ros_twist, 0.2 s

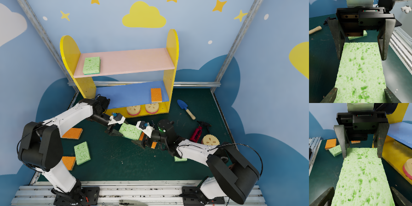R 259 25 158, 27 92 -30, 96 -27 1, 82. L 279 90 164, -22 -83 -51, -96 26 -1, 61. Camera -51 -55 800, 63 -2 -78, -1 -100 2

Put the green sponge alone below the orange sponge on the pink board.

right_twist: {linear: {x: -0.002, y: -0.001, z: -0.004}, angular: {x: -0.01, y: 0.01, z: 0.00}}
right_gripper: {position: 0.068}
left_twist: {linear: {x: 0.000, y: 0.000, z: 0.000}, angular: {x: 0.00, y: 0.00, z: 0.00}}
left_gripper: {position: 0.054}
